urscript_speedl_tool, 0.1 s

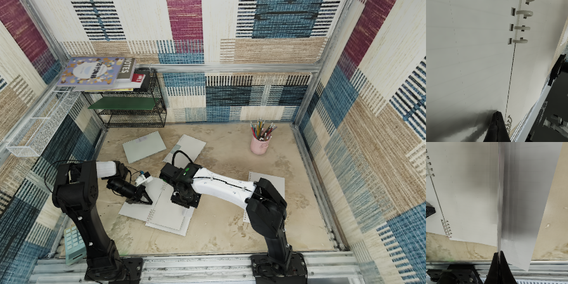R -114 788 320, -17 98 5, 95 17 -25, 2. L -289 885 366, 72 66 -21, 65 -75 -13, 0. Camera 905, 0 78 63, 100 0 0

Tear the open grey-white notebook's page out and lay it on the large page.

speedl(in_tool([0.031, 0.128, -0.018, -0.06, 0.00, 0.03]), a=5) # right
rq_move(255) # right
speedl(in_tool([-0.001, 0.013, -0.011, 0.00, 0.00, 0.00]), a=5) # left
rq_move(255) # left
